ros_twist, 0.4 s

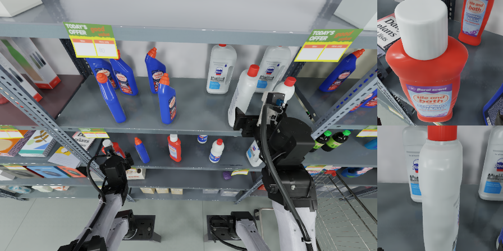R 281 -223 549, 100 3 -10, 3 -100 0, 91. L 285 334 195, 79 45 -42, 49 -87 0, 91. Camera -70 -11 898, 63 -2 -78, 0 -100 2

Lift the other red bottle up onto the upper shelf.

right_twist: {linear: {x: 0.000, y: 0.001, z: -0.001}, angular: {x: 0.00, y: 0.00, z: 0.01}}
right_gripper: {position: 0.092}
left_twist: {linear: {x: 0.000, y: -0.001, z: -0.003}, angular: {x: 0.00, y: 0.02, z: 0.00}}
left_gripper: {position: 0.092}
